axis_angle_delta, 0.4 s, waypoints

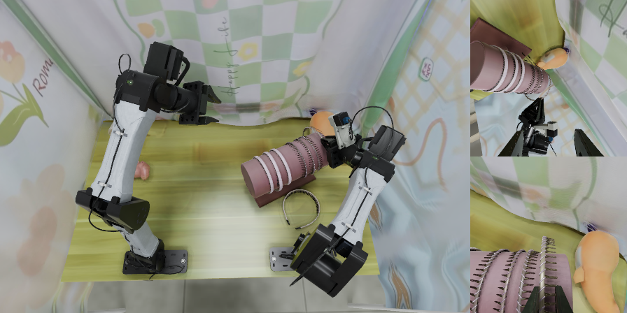R 305 -301 230, 75 36 -55, 43 -90 0, 15. L 328 17 360, 25 -65 -72, 89 -13 43, 48. Camera -111 -38 954, 46 1 -89, -2 -100 -2

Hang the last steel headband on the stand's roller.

right position: -0.2 -0.5 -2.0; rotation: -0.16 0.86 -0.49 3.6; gripper: 0.0
left position: 0.0 0.0 0.0; rotation: -0.85 -0.35 -0.39 0.1; gripper: 4.8
